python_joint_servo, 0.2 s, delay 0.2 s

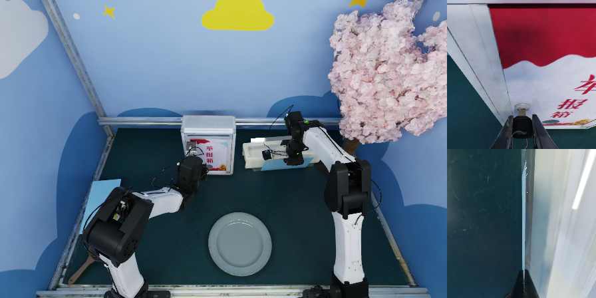R joints 10 130 115 -62 2 -85, 491 -221 90, 23 2 -97, 97 9 23, 1. L joints -27 101 49 27 -25 -11, 457 150 138, 92 -1 -38, -1 -100 -1, 20. Camera -125 56 895, 64 -2 -76, -1 -100 1
right.servo_j([0.182, 2.266, 2.009, -1.081, 0.028, -1.491])
right.gripper.move(0.001)
left.servo_j([-0.463, 1.760, 0.864, 0.470, -0.428, -0.187])
left.gripper.move(0.020)

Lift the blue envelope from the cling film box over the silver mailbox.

right.servo_j([0.185, 2.267, 2.014, -1.085, 0.030, -1.487])
right.gripper.move(0.000)
left.gripper.move(0.000)
